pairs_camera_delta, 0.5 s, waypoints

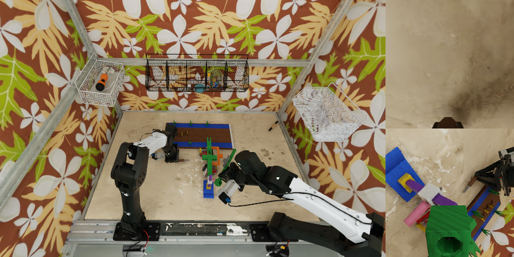R 124 204 710, -57 21 79, -63 -73 -26, 12. L -92 179 946, 25 60 76, -3 -78 62, 12. Camera 874, 1 -63 -78

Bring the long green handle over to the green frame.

R: position x=-6 y=-14 z=-12 rotation rx=+3.0 ry=-2.8 rz=+0.7 grip=-12 | L: position x=+0 y=+0 z=+0 rotation rx=+0.1 ry=+0.1 rz=+0.0 grip=-12
